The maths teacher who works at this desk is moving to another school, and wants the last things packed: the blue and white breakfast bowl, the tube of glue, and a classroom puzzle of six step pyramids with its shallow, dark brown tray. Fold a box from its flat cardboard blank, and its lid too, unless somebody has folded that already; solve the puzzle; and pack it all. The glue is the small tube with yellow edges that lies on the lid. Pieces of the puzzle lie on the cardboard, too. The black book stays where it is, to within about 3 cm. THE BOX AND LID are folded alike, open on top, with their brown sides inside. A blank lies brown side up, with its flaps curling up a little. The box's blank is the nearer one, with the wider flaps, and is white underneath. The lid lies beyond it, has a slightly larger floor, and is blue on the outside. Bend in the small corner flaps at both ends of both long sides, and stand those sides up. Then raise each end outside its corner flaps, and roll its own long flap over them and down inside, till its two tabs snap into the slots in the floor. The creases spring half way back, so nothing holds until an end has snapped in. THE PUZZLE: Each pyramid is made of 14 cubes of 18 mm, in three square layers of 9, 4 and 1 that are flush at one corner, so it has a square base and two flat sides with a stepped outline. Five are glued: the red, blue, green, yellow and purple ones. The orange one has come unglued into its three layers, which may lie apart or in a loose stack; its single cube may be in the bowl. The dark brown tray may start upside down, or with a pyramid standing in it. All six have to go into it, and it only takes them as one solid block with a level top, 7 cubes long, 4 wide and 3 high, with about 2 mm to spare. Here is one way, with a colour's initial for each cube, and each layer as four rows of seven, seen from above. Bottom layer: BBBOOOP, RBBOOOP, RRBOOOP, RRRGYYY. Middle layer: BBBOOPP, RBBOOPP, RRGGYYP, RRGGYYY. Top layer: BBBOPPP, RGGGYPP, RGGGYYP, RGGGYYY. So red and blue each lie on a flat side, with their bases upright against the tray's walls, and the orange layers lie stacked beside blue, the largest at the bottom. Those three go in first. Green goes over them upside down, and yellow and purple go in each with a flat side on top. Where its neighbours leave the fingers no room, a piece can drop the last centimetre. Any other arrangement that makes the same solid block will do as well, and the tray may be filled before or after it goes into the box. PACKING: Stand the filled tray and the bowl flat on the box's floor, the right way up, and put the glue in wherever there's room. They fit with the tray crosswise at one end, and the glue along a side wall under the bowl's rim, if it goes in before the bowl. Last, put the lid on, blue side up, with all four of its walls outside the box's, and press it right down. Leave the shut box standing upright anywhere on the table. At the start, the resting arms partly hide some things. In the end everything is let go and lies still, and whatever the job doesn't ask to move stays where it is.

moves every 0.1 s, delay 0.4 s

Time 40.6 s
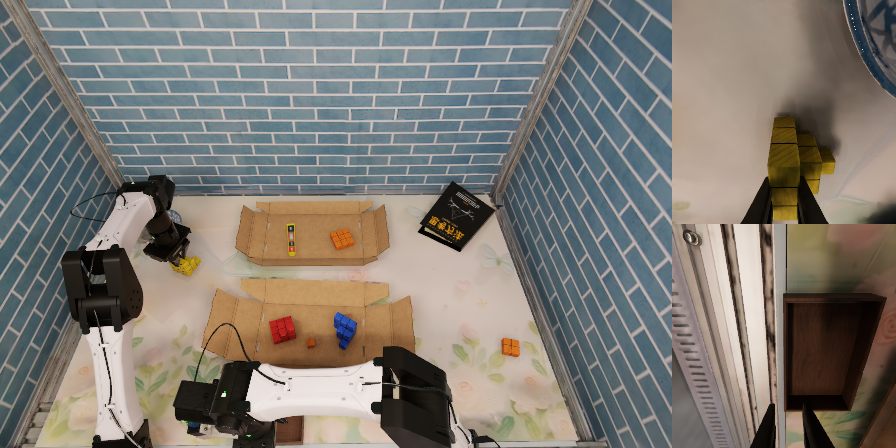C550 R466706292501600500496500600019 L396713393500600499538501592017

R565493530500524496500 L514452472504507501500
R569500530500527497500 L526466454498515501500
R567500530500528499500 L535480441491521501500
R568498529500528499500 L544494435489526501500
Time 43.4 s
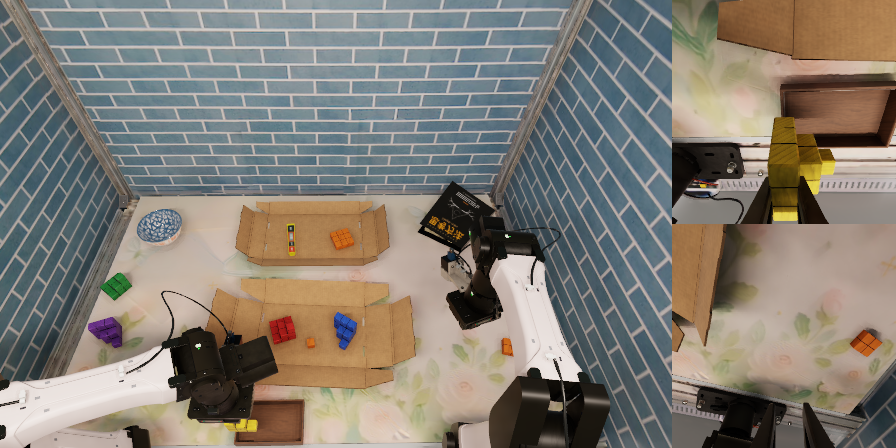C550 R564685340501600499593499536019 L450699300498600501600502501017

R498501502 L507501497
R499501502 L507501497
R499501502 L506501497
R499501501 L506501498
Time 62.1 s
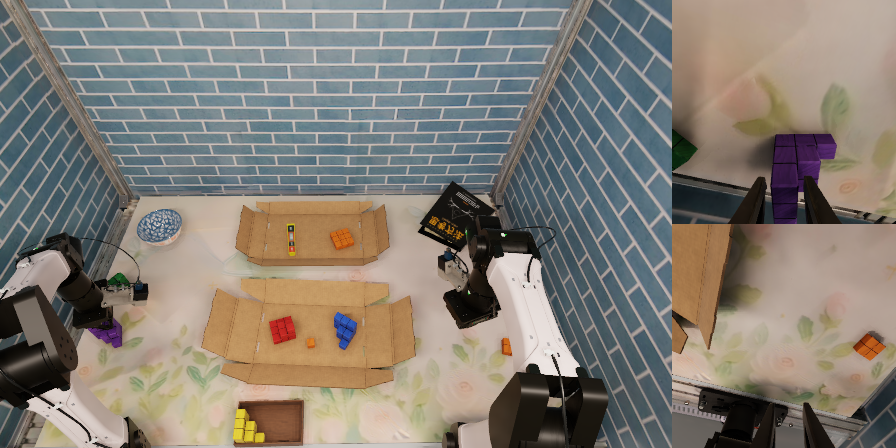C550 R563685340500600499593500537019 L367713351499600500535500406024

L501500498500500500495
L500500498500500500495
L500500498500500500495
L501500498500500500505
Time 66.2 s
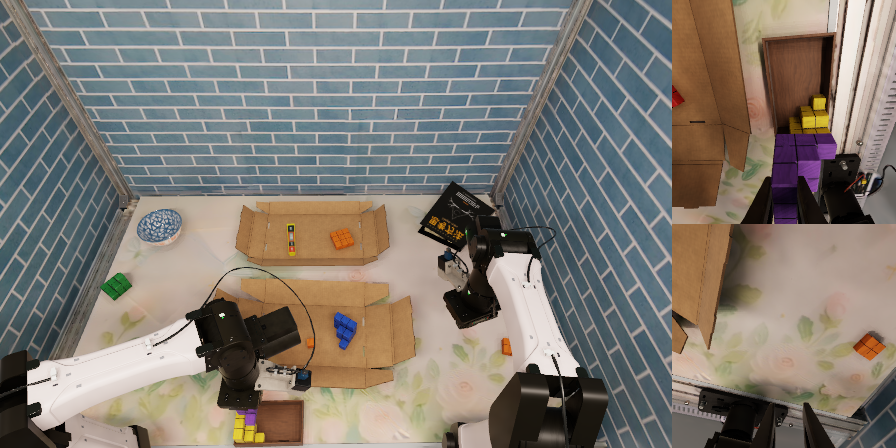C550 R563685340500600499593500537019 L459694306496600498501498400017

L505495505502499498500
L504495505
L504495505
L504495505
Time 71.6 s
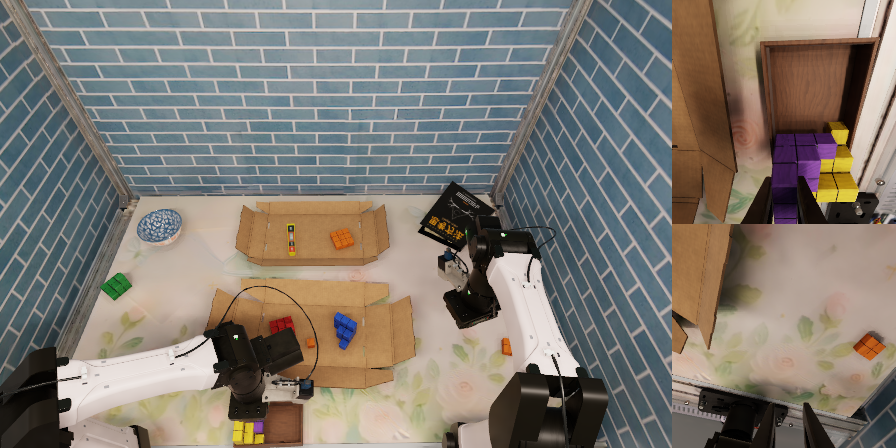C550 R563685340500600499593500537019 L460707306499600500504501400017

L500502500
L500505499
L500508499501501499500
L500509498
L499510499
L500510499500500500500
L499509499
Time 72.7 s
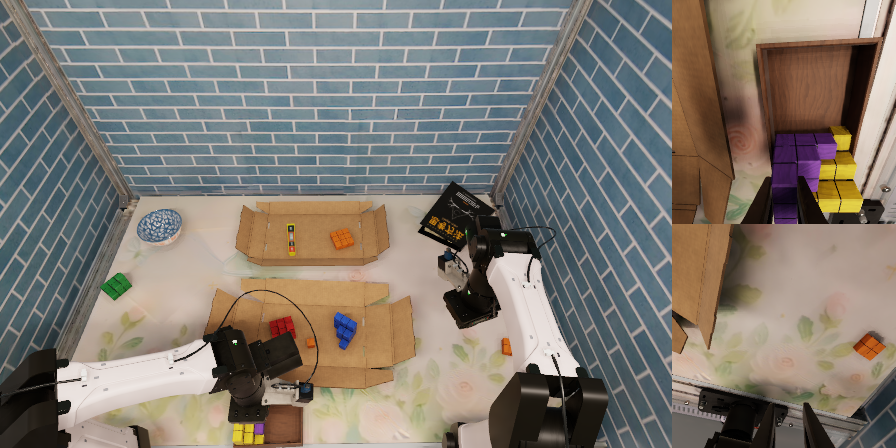C550 R563685340500600499593500537019 L460709306500600502503502400017

L499508499
L499505500
L500502501498499502500
L500501501
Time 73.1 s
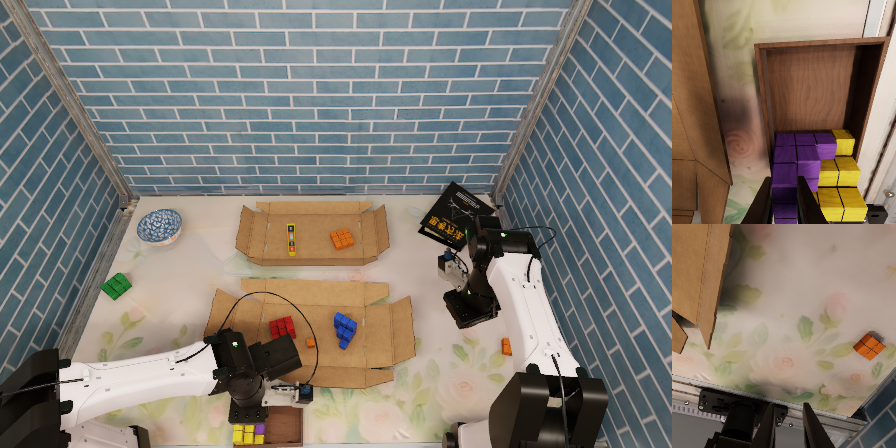C550 R563685340500600499593500537019 L460711306501600502503502400017

hold
hold
hold
hold
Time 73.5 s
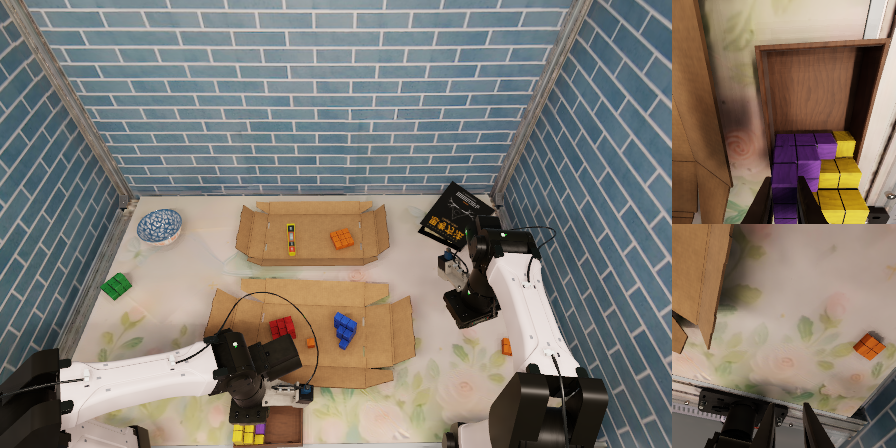C550 R563685340500600499593500537019 L460711306501600502502502400017

hold
hold
hold
L497501503
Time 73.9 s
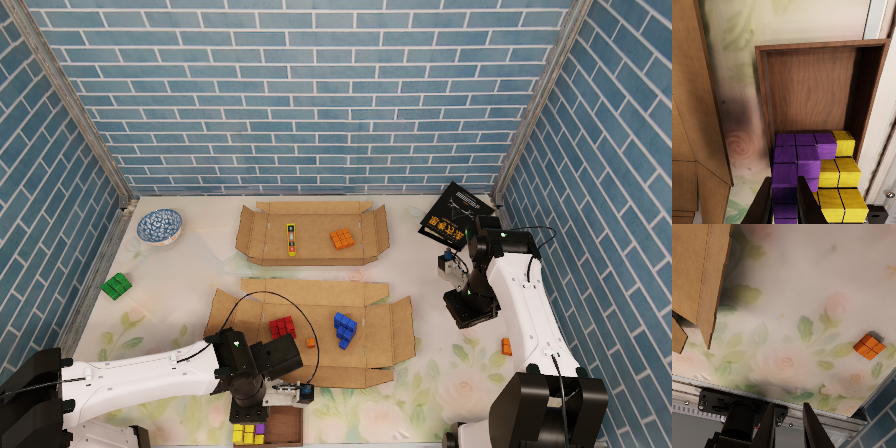C550 R563685340500600499593500537019 L460711306500600502502502400017

L495501505
L495501505
L497501502
L498501500
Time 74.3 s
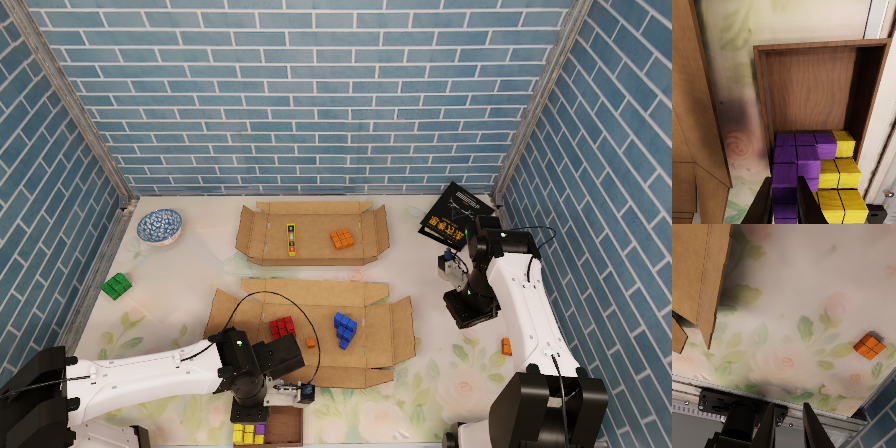C550 R563685340500600499593500537019 L460711306499600501503501400017

L498501500
L498503500
L498506500
L498506500
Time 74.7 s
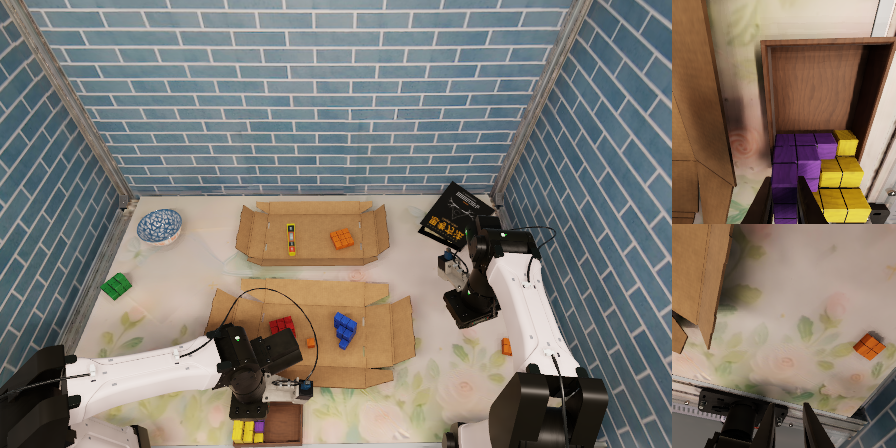C550 R563685340500600499593500537019 L460711307500600500503500400017

L498505500
L499504499
L500503499
L500503499
L500503499
L500503499
L500503499
L499503500
L499503500
L500503500
L500503499
L500503500
L499503500
L499503500
L500503500
L499503499
L499503499
L499503500
L499503500
L499503500
L500503499
L500503499
L499503500
L499503500
L499503500
L499503500
L499503500
L499502499
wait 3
R480501526505500502511 L499500500500500500514
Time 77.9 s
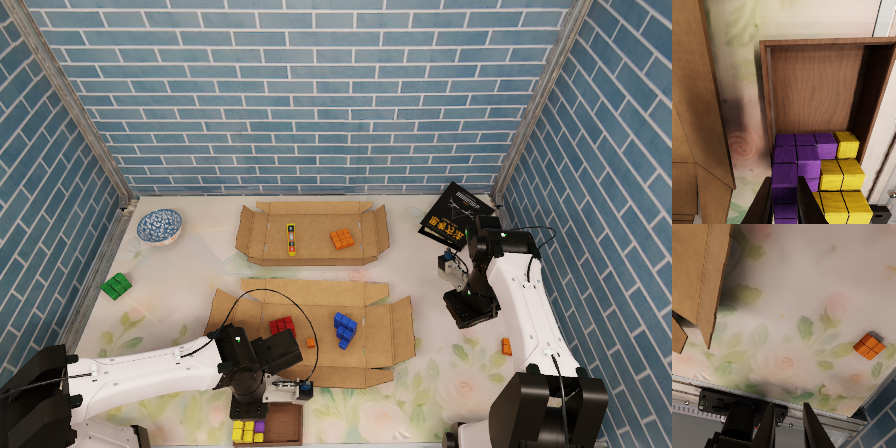C550 R563685340500600499593500537019 L460712307500600500503500400017

R461503550509499504511 L499500500500500500508
R447503570513499506516
R444503577515502507510
R445501576515504507515
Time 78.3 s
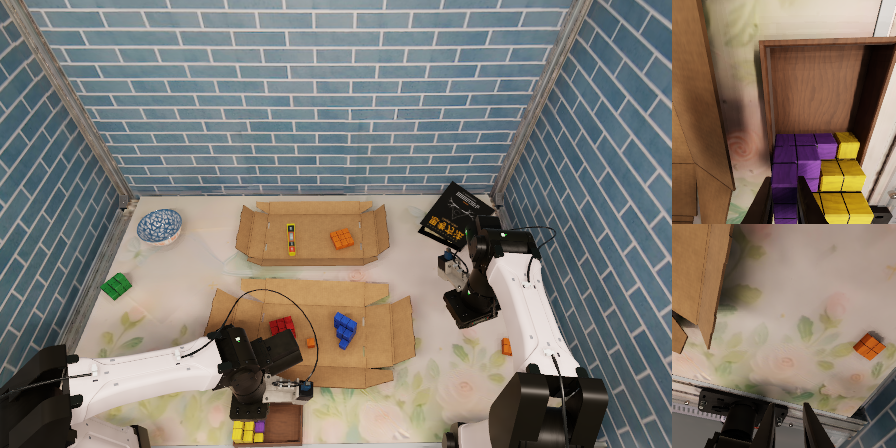C550 R563685341500600499593500537021 L460712307500600500503500400019

R445500575514505507511
R445500575514505507516 L500480502
R446501574514504507511 L500461503501500499500
R447501574514504506515 L500446503
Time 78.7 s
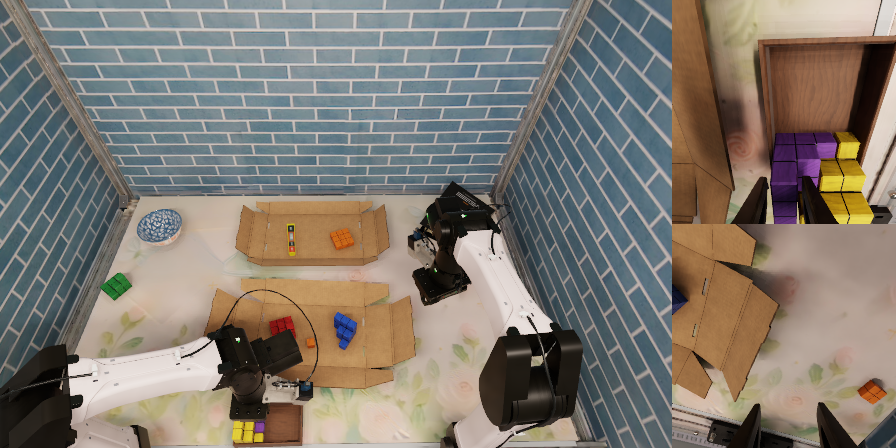C550 R545688361496600508591500541043 L460712307500600500503500400025

R447501574514504506510 L499440501
R448502571513504505516 L493460498
R450504567511503504511 L489480496498500504500
R451505566515503505515 L489494496498500504500
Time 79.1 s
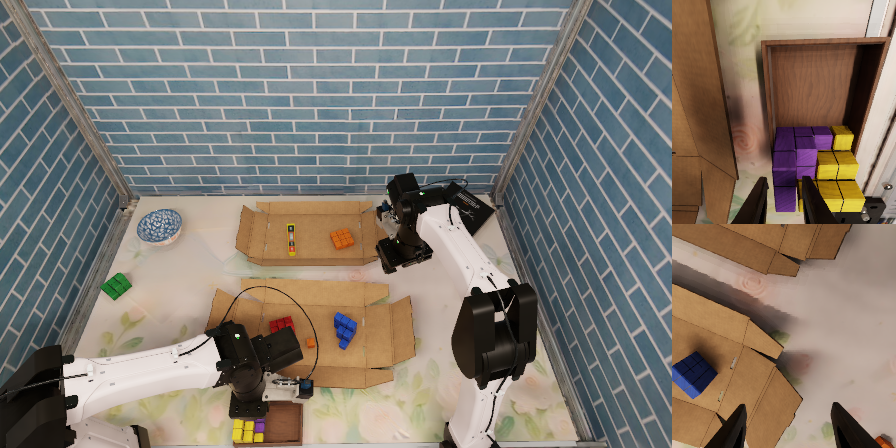C550 R531689380492598517592500540060 L461707308500600500503500400025

R453506566518503506510 L493496498
R466521549513503504506 L497495500
R476531539508503503500 L498496501
R488526524505502501500 L498495501
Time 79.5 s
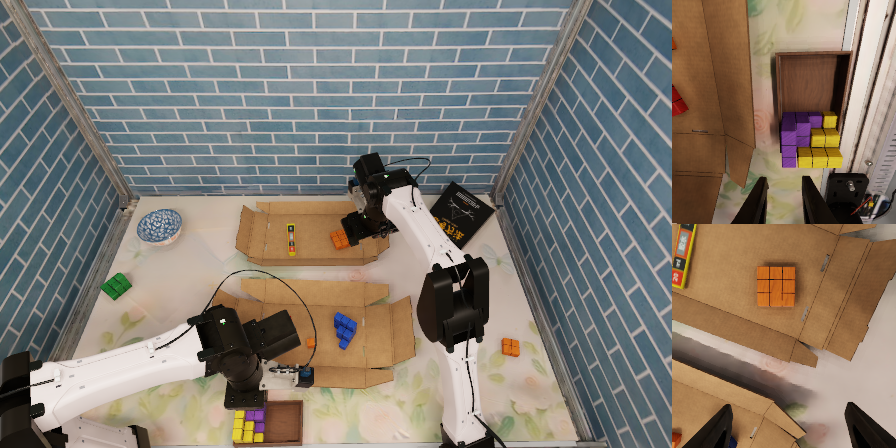C550 R511691404486594531592501539081 L460695308501600501503501400025

R493513517504502501500 L498496501
R498497512505502502500 L499499500
R503492510504502502500 L499502498500500501500
R503493509504502502500 L499502498
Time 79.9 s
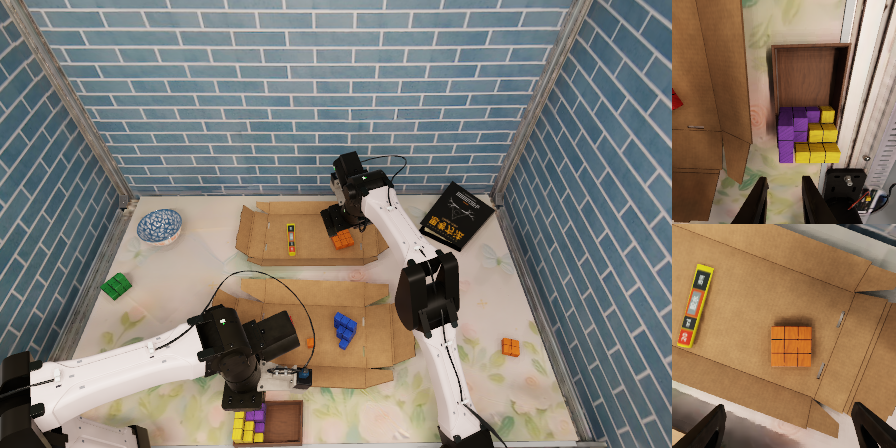C550 R503699414484592536592500539086 L460695307501600501503501400025

R501493508504501502500
R500493508504501502500
R500493508504501501500
R500493508504501501500
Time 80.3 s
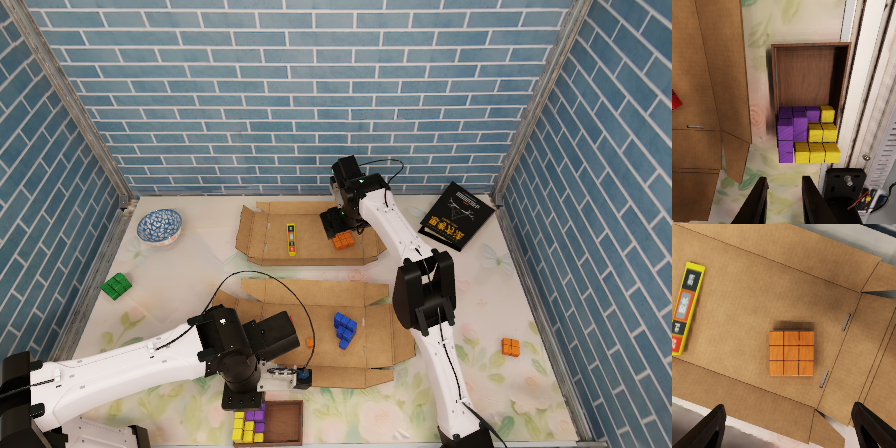C550 R503701415485592536592500538086 L460696307500600500503500400025

R499493508504501501500
R499493508504501501500
R499493507504501502500
R499493507504501502500
R499493508504501502500
R499493508504501501500
R499493508504501501500
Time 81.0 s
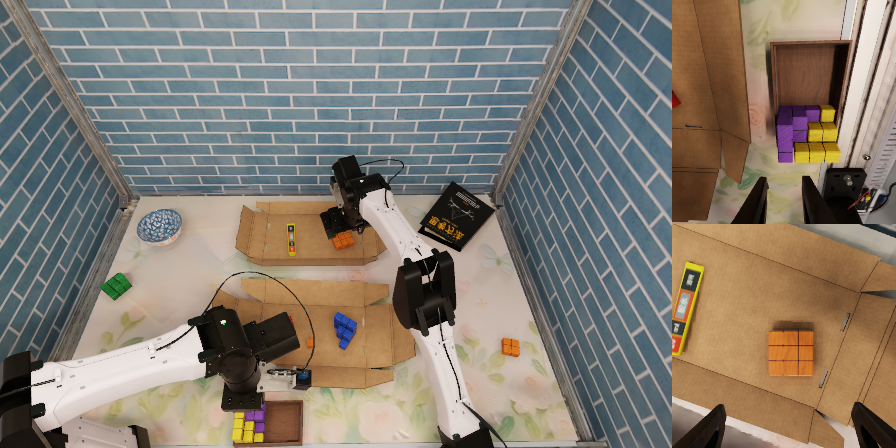C550 R503701415485592536592500538086 L460696307500600501503501400025

R499493507504501501500
R499493507504501502500
R499493507504501502500
R499493507504501501500
R499493508504501501500
R499493507504501501500
R499493507504501502500
R499493507504501502500
R499493507504501502500
R499493507504501501500
R499493507504501501500
R500494507503501501500
R500494506503501501500
R495506511503501501500
R491519516
R491528519502502501500
R493537520500502500500
R497541514499502499500
R498541509498501499500
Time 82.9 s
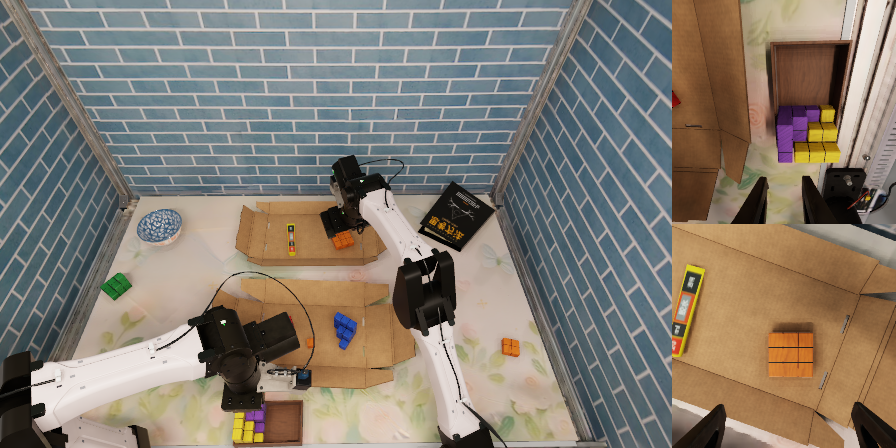C550 R503702416484591537592500538086 L460696307500600501503501400025

R499534507
R498532509
R498526507
R499519505
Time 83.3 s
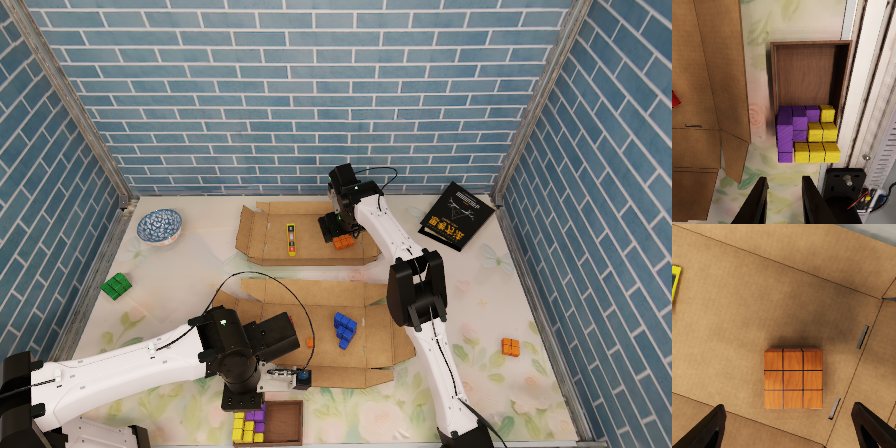C550 R501713419486593535593501537086 L460696307500600501503501400025

R501509506501501500500
R502502508502501501500
R502501508
R502502508
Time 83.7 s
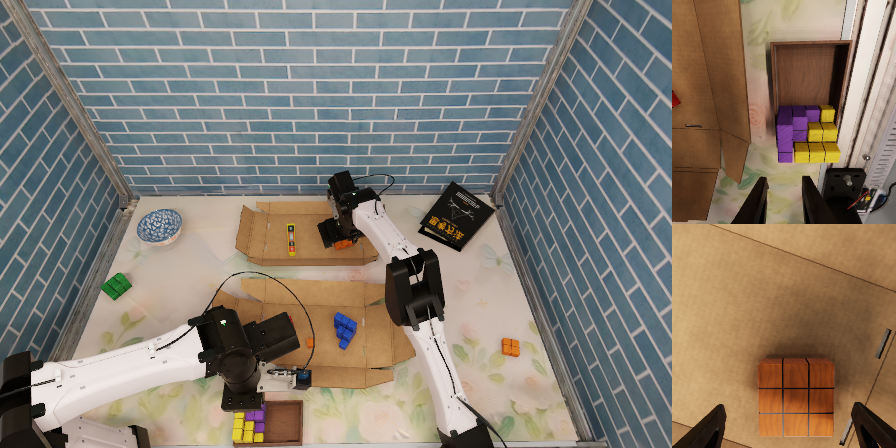C550 R501719420486593534593500537086 L460696307500600501503501400025

R500501507
R499502507
R498501507
R498502506
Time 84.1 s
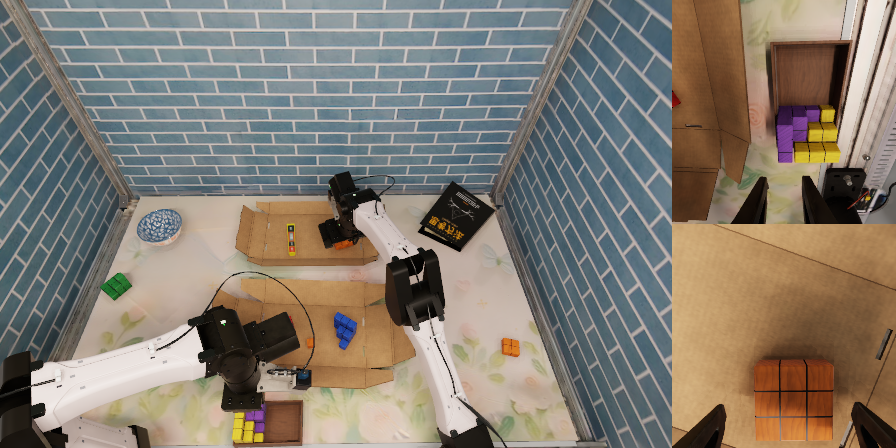C550 R502719420486593534593500537086 L460696307500600501503501400025

R498502506
R499504505
R499504505
R499504505
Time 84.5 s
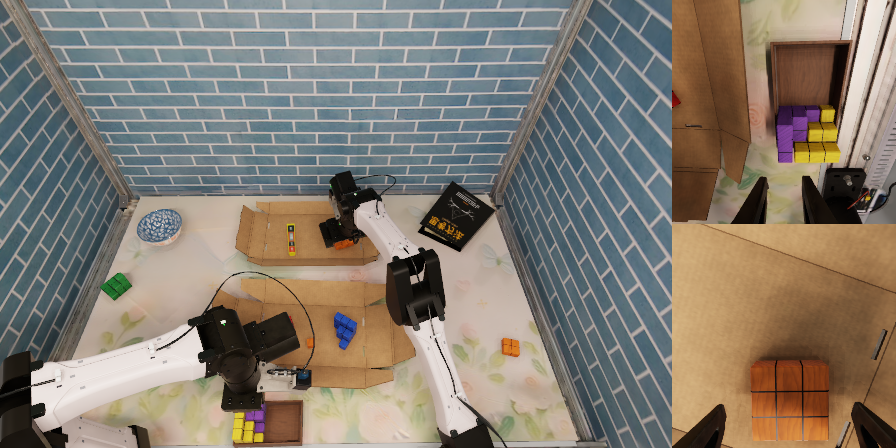C550 R502718421486593535593500537086 L460696307500600501503501400025

R499504505
R499504505
R499504505
R499504505
R499503504
R499501504
R499501504
R499501503
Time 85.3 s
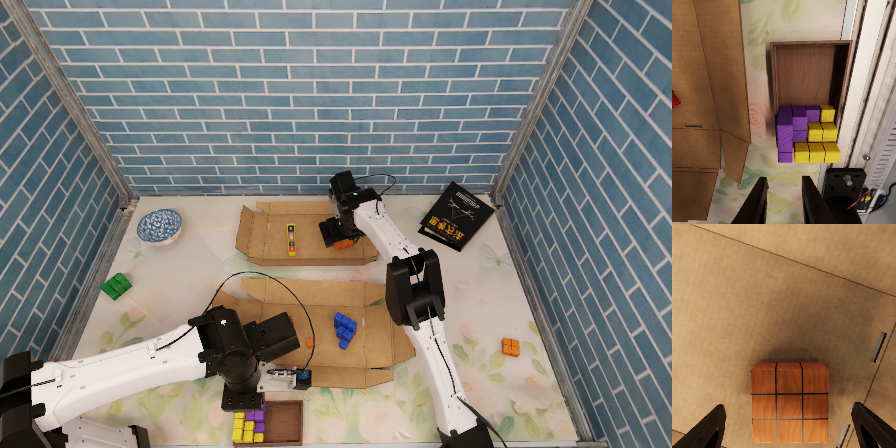C550 R502719421486593535593500537086 L460696307500600501503501400025

R500502502
R500502502
R500502502
R500503502
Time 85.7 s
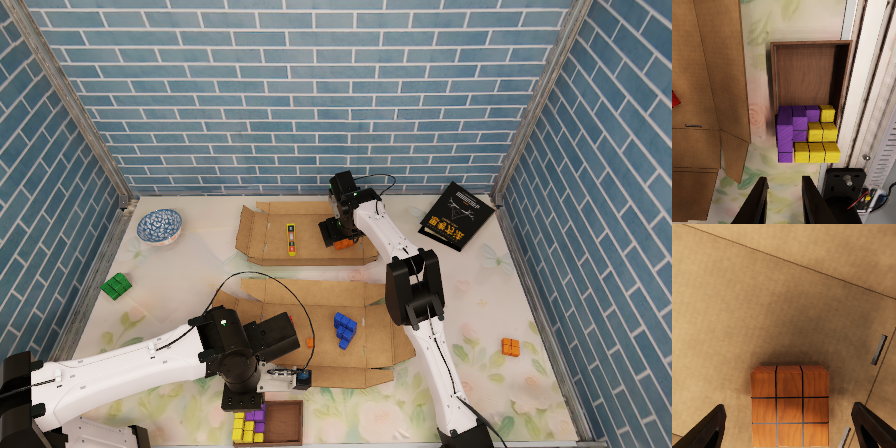C550 R501719422486592536593501537086 L460696307500600501503501400025

R500502502
R500502502
R500502502
R500503502502500499500
R500505503503499499500
R500505502
hold
R500494502502500500500
R500495501
R500495500
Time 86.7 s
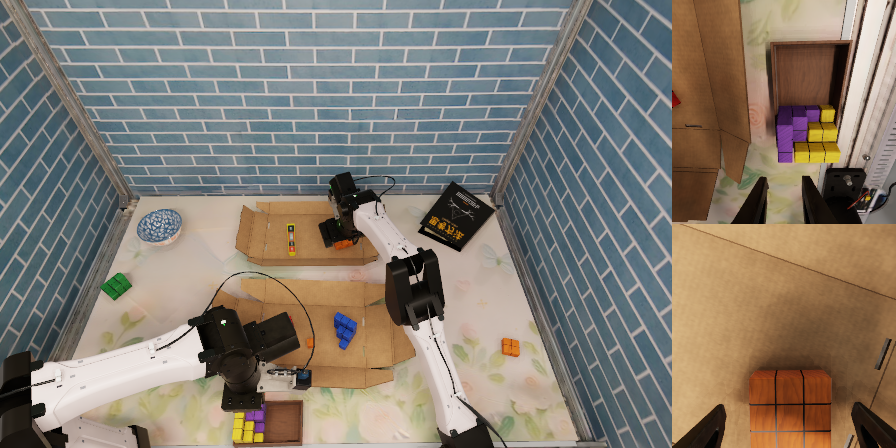C550 R501722421486592535593500537086 L460696307500600501503501400025

R500495500
R501495500
R501495501
R500495500
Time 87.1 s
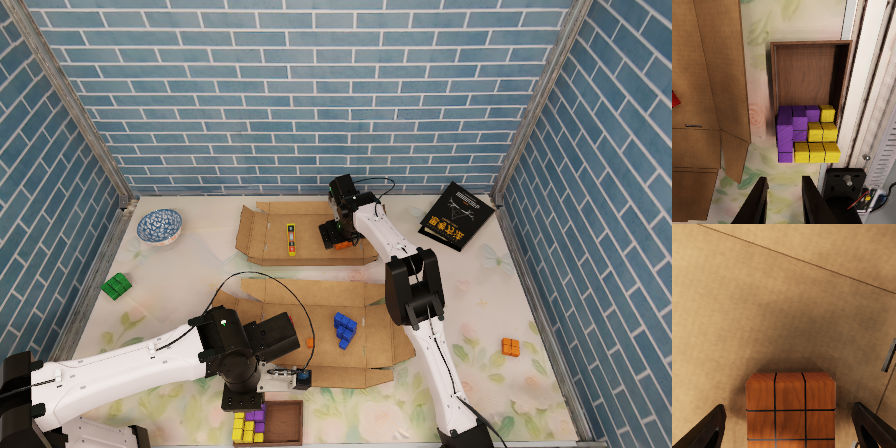C550 R501722422485592536593500537086 L460696307500600501503501400025

R500495500
R500495500
R501495500
R501495500
R501495500
R501496500
R500496500
R500495500
R500494501
R501494501
R501494501
R500494501
R500494500
R500494501
R500494501
R500494501
R500494501
R501494501
R500494501
R500494501
R500489500
R501484500501501500500
R501484500
R501484501
R500489500
R500492500
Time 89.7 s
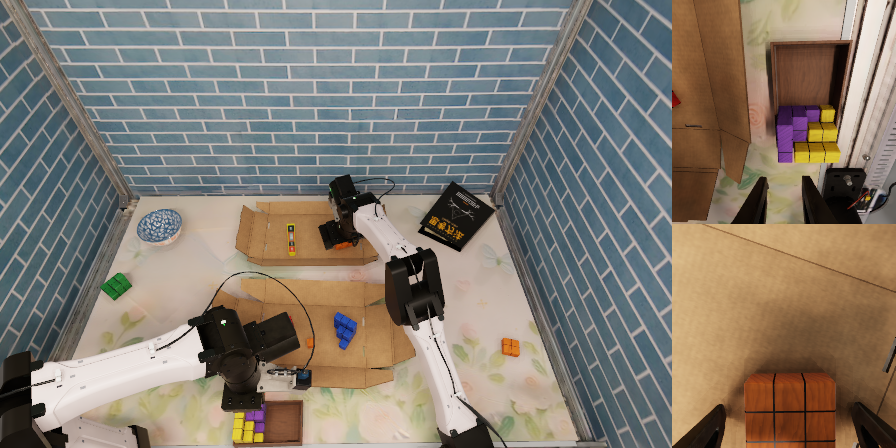C550 R502722422486592536593500537086 L460696307500600501503501400025

R500493500
R501493500
R501493500
R501493500
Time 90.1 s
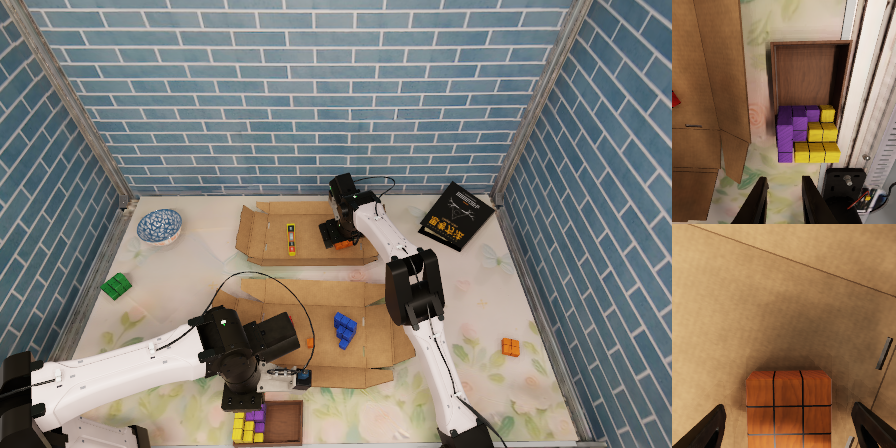C550 R502721422486592536593500536086 L460696307500600501503501400025

R501493500
R500493500
R500493500
R500493500
R501493500
R501493500
R500493500
R500493500
R500493500
R500493500
R500493500
R500493500
R500493500
R500493500
R500493500
R500494501
R500495500
R500497500
R500497500
R500497500
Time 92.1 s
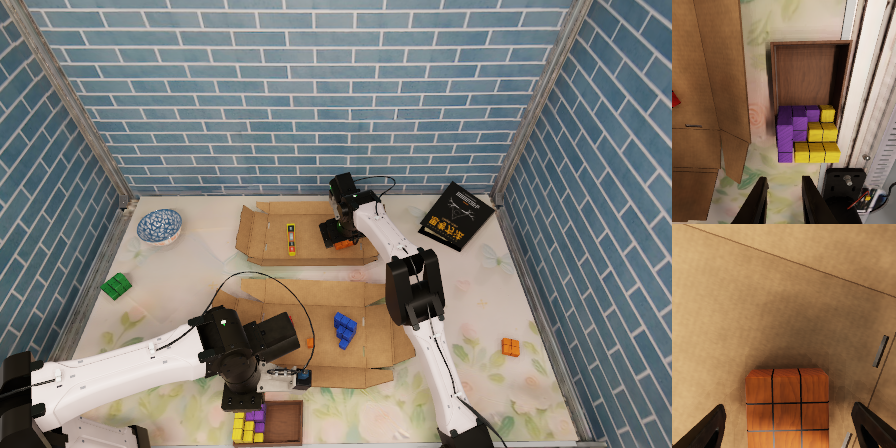C550 R502720422486592536593500536086 L460696307500600501503501400025

R500497500
R500498500500499500495
R500498500500499500495
R500497500500499500490
R499497501501499500490
R499497501501499500490
R499497502501499501490
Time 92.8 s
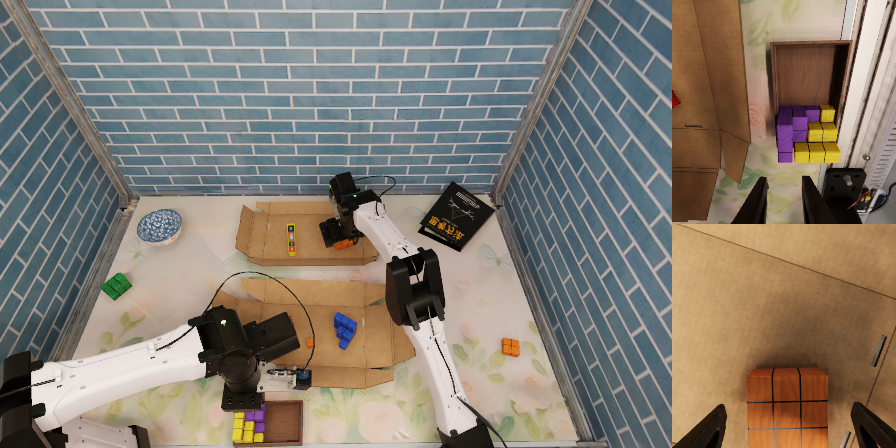C550 R502720422486592536593500536083 L460696307500600501503501400025

R499497502501499501490
R499497502501499500490
R498497501501499500490
R498497501501499501490
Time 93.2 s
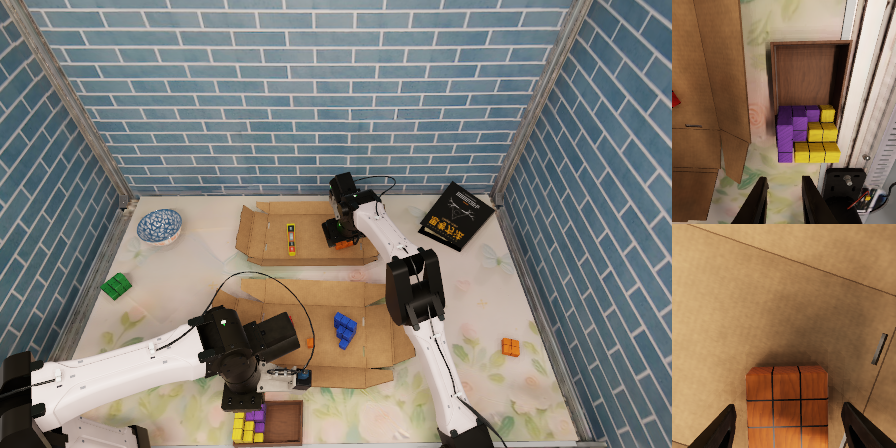C550 R502720421486592536593500536068 L460696307500600501503501400025

R499497502501499501490
R499497502501499500490
R498497501501499500490
R498497501501499501495
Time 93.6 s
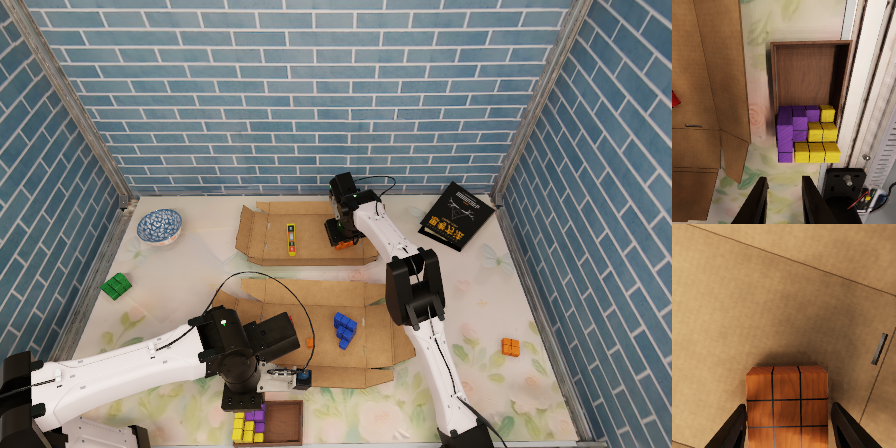C550 R502720421486592536593500536054 L460696307500600501503501400025

R499497502501499501495
R499497502501499500495
R499497501501499500505
R499497501
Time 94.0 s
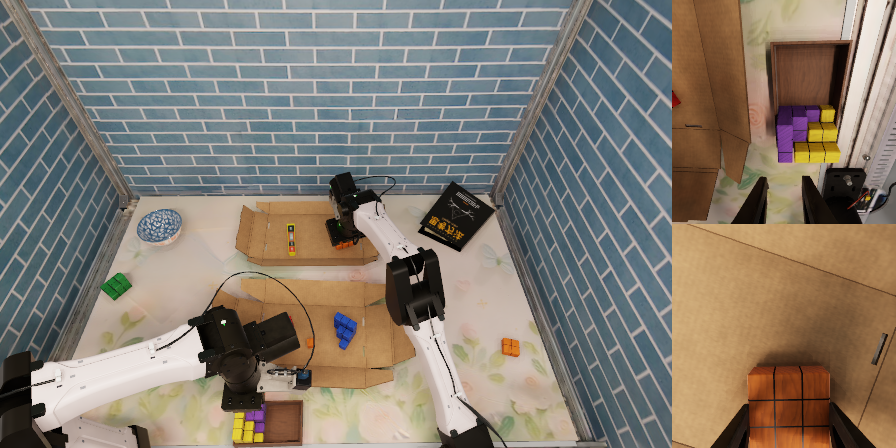C550 R502720421486592536593500536052 L460696307500600501503501400025

R499497502
R499497502
R499497502
R499497502
R499497502
R499497502
R499497502
R499497502
R499497502
R499497502
R499497502
R499497502
R499497502
R499497502
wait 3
R501481495 L498481500
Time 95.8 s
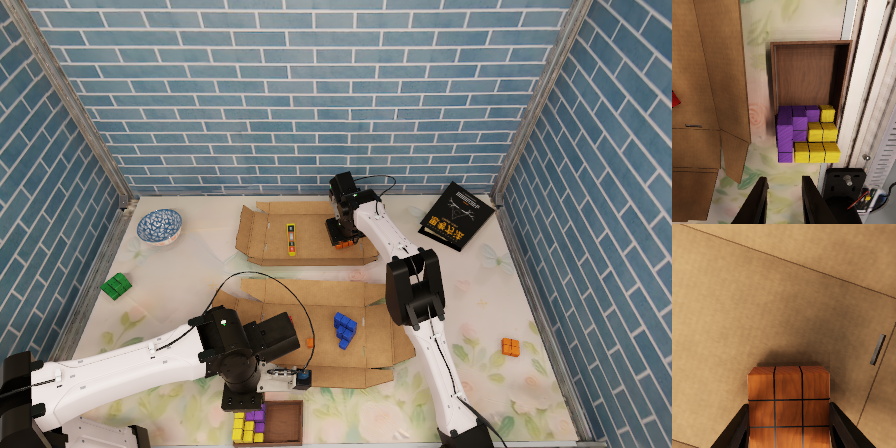C550 R502719422486592536593500536052 L460696307500600501503501400025

R501460491501499499500 L497463500
R496456477501494500500 L486457505500492500500
R491458464501490501500 L472463509499485501500
R484471442500483501500 L446485513496474505500
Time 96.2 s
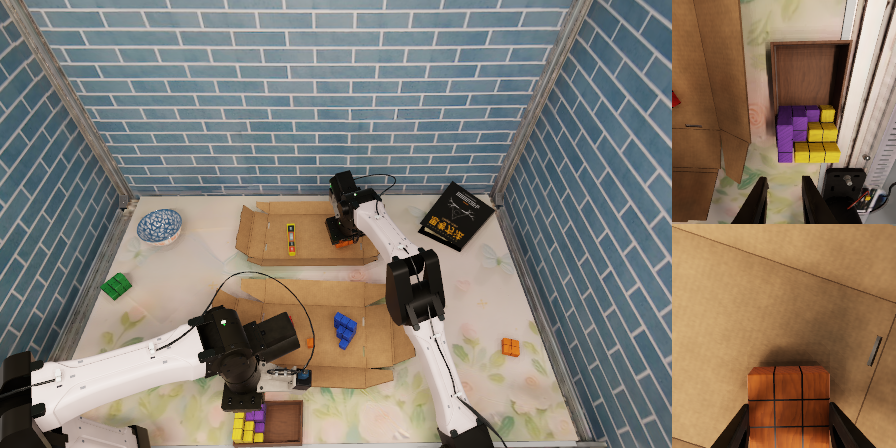C550 R502718422486592536593500536052 L460695307500600501503501400025

R475485433501478501500 L432497517495466506500
R469496428501474502500 L427504519496463504500
R467497431502473503500 L428507519496463503500
R469495433503473504500 L434505523497463501500
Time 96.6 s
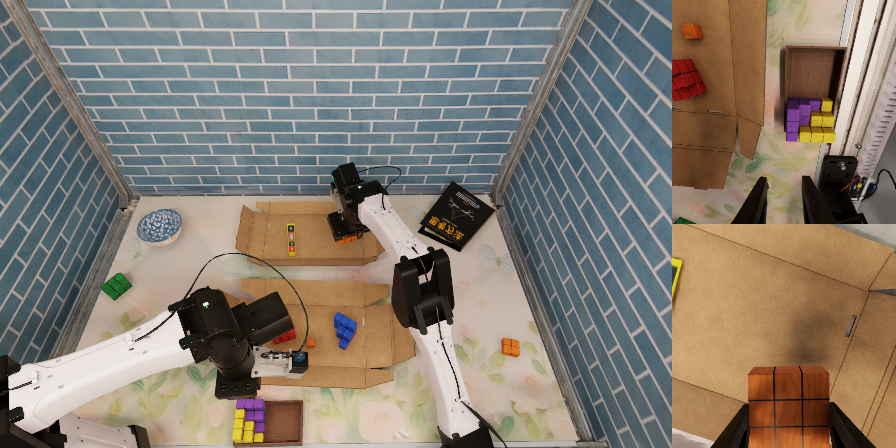C550 R503705412486592536591499541052 L455683311501600502515502401025

R470494432503473504500 L438505526499463500500
R471494430502473503500 L440503532500464499500
R471495429501473503500 L440501538502465499500
R473498427500474502500 L440502540502464499500
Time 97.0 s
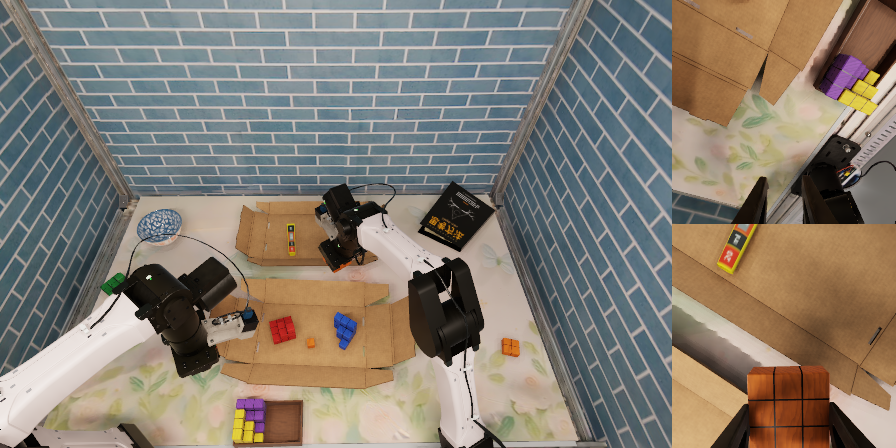C550 R498703390479593530580499559052 L434684319499600499551500414025

R476500424499474502500 L440501541503464499500
R479502421497474501500 L460501527503476499500
R481502420496474500500 L481500514503488500500
R481503420496475499500 L498499505503497500500
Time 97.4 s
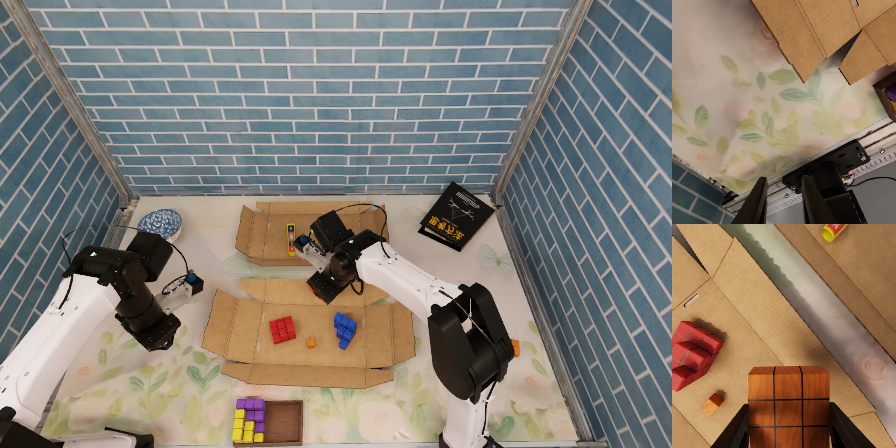C550 R489699364470592525559498580052 L410684331499600498587500450025

R483504419496475498500 L501499503
R485505419495476498500 L501499502
R486505421496477497500 L501499502
R487507424496478497500
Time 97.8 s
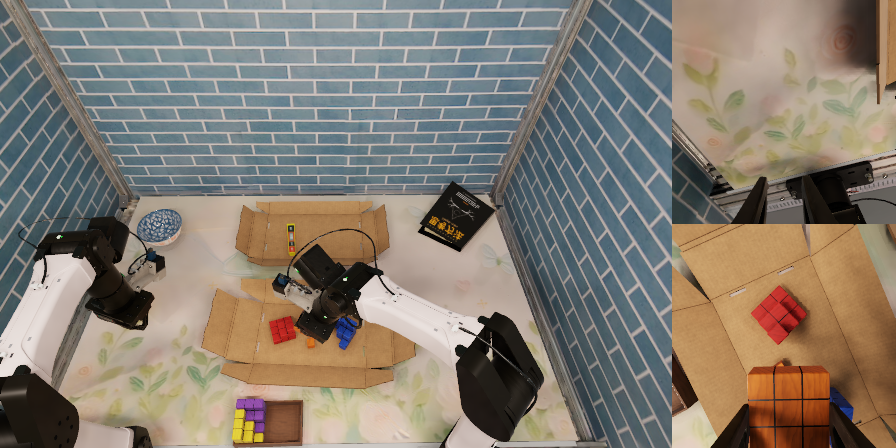C550 R483696340463592516536498593052 L399685337499600499595500469025

R488509427496480497500
R490526450497487497500
R490540471497494497500
R493537489498499497500
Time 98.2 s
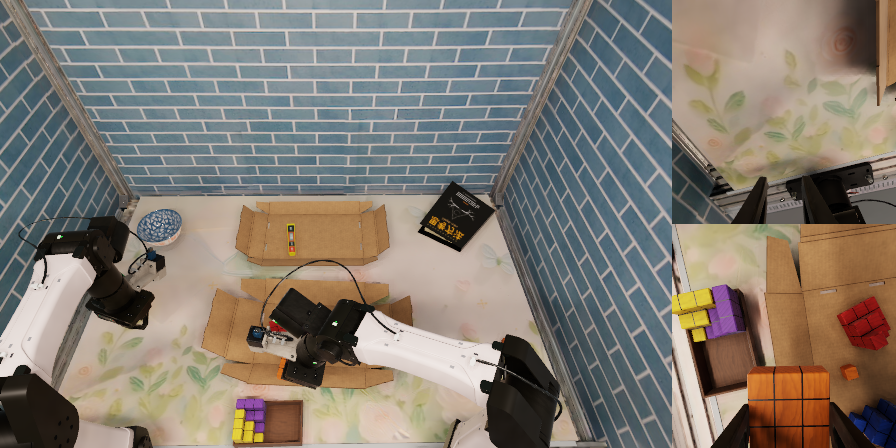C550 R476694315460592506509498600052 L399685337499600499595500469025

R494527496
R495512499499501500500 L501498497500500500500
R496504499498500501500 L501499494499502500500
R499505498 L501499495
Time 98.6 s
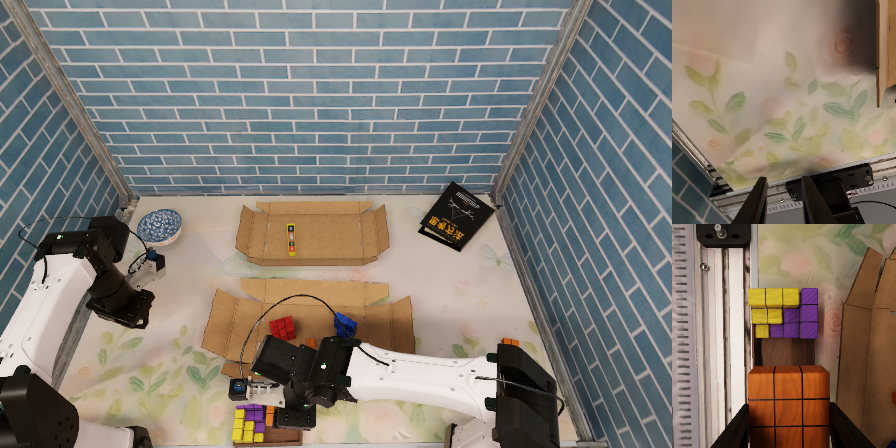C550 R473699302462592500496499600052 L399685338499600500595501469025

R499505498 L500500495
R499505497 L500501495
R499505497 L500501495
R499505496 L500501495
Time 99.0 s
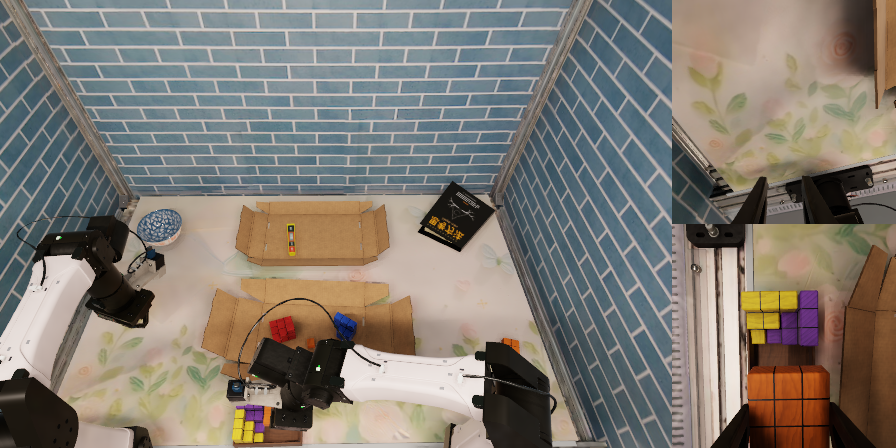C550 R472700303461592500497498600052 L400684338499600502595501469025

R499505496 L500501495
R499505496 L500501495
R499505497 L500501495
R499505497 L500501497
R499505497 L500501498
R499505497 L500501498
R499505497
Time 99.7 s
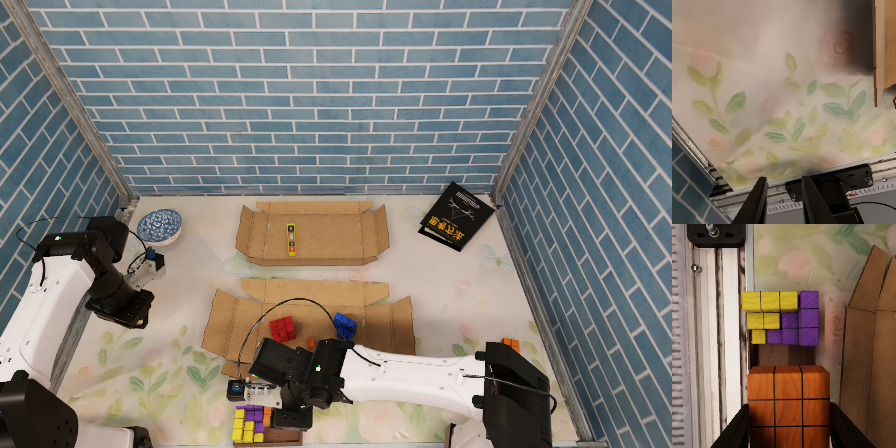C550 R472700303461592500497499600052 L400684337499600501595501469025

R499505497
R499505498
R500506499
R501506499
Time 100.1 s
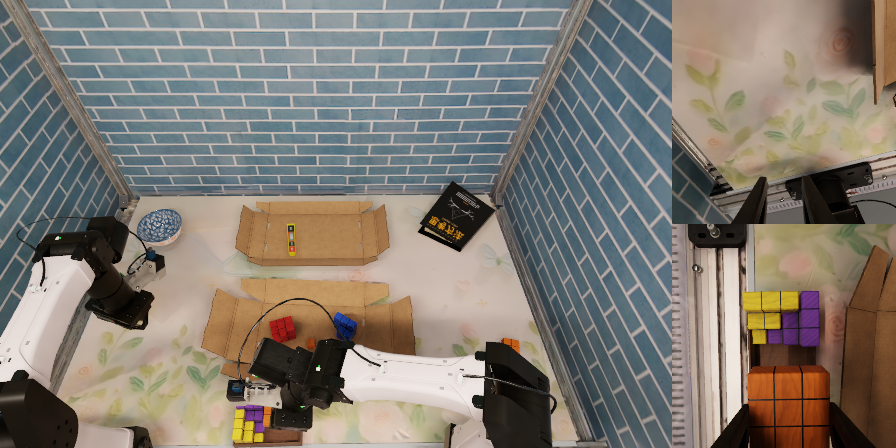C550 R472700302460592499496499600052 L400684337499600500595501469025

R501506499
R501506499
R501506499
R501506499
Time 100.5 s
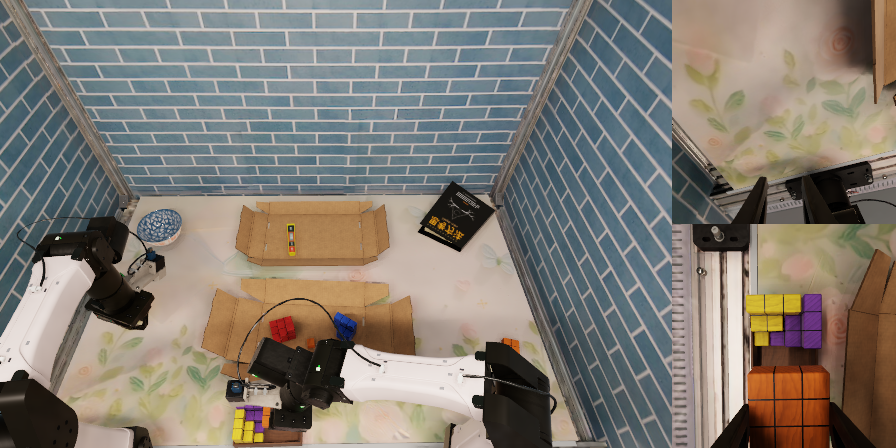C550 R471700302460591499496500600052 L400684337499600500595501468025

R501506500
R502506500
R502505499
R501504499
R501504499
R499511501
R496518503500501500500
R497524503
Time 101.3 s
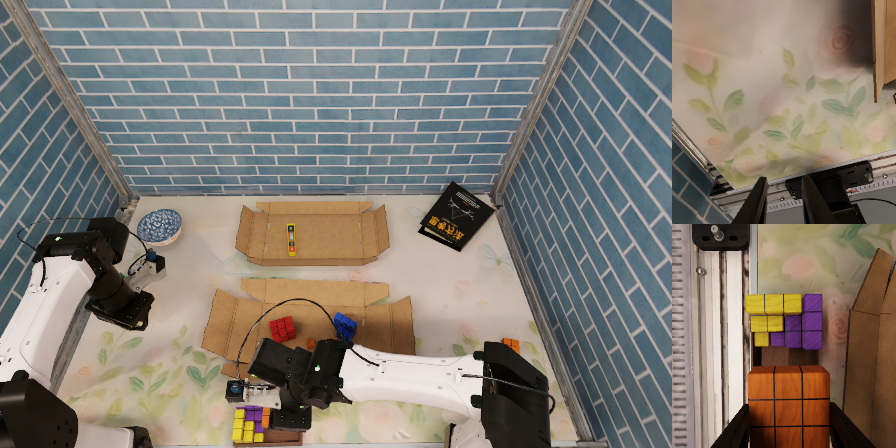C550 R471700302460592498496500600052 L400684336499600500595500468025

R500527502
R500525502
R499523502
R497522501
R496521500
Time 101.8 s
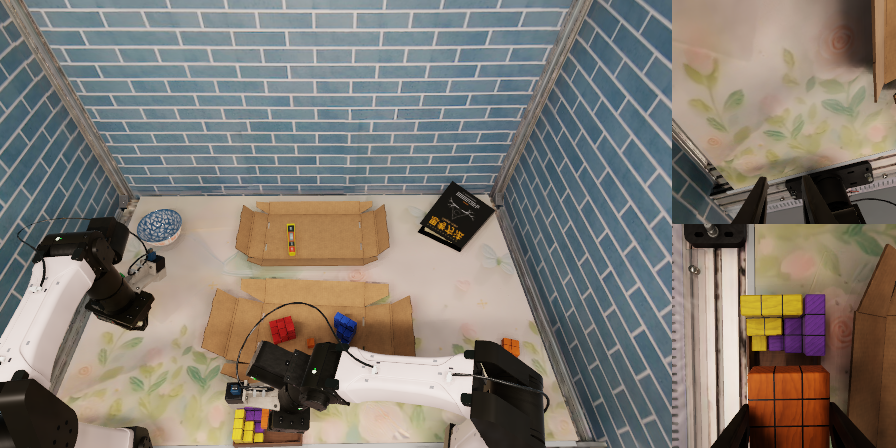C550 R470706302460592498496500600052 L400684336499600500595500468025

R496514500
R498509500
R501504501
R504504500500501498500
